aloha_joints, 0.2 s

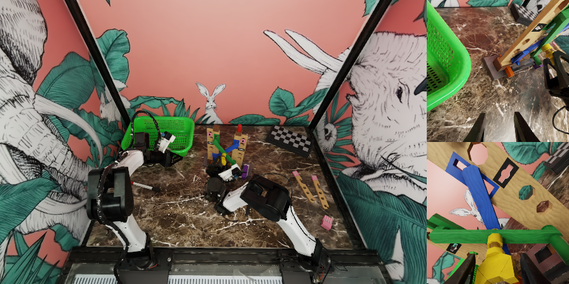R joints 59 133 66 75 73 47, 386 9 130, 96 -27 2, -14 -57 -81, 51. L joints 7 100 64 -25 52 23, 398 216 142, 38 -76 -53, -63 -63 45, 32. Camera -122 54 879, 64 0 -77, 1 -100 1
[0.122, 1.745, 1.116, -0.435, 0.912, 0.405, 0.34, 1.027, 2.327, 1.149, 1.302, 1.279, 0.823, 0.54]

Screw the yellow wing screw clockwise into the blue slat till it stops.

[0.122, 1.745, 1.116, -0.435, 0.912, 0.405, 0.34, 1.031, 2.322, 1.151, 1.311, 1.277, 0.127, 0.55]
